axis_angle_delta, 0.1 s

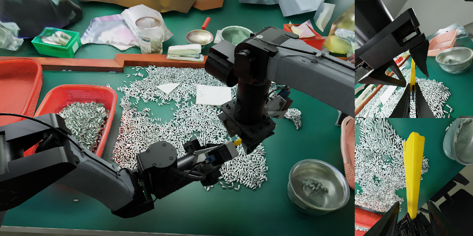R 288 -117 144, -2 -1 -100, -83 -56 3, 55. L 274 -92 141, 55 -83 -1, -73 -48 -49, 10. Camera -116 -3 687, 65 4 -76, 5 -100 -1

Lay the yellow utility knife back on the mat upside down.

right position: 0.2 -0.2 0.2; rotation: 0.38 -0.89 -0.24 1.0; gripper: 5.6
left position: -0.1 0.1 -0.2; rotation: 0.56 -0.83 0.01 35.1; gripper: 0.0
